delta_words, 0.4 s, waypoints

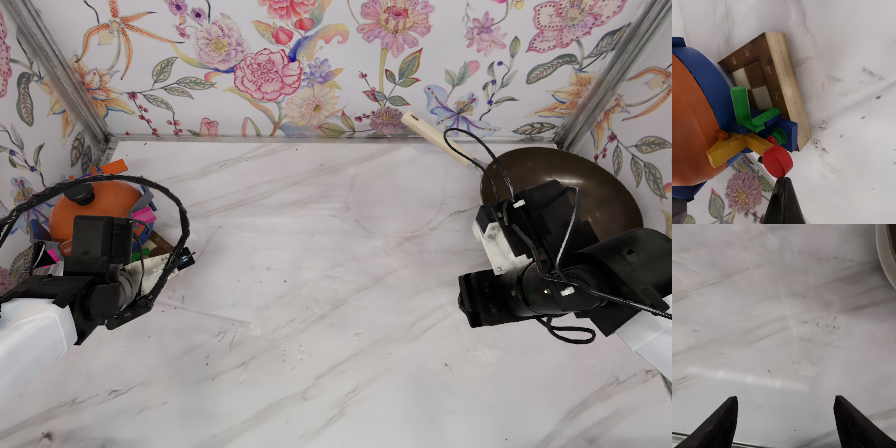R 223 516 240, -6 94 34, 98 0 18, 70. L -344 605 302, -33 81 49, 43 59 -69, 0. Camera 696, 1 81 58, 100 -1 0

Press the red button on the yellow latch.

R right 0 tipaway 0 open 1 L left 6 up 9 away 17 tipaway 3 ccw 1 tipleft 1
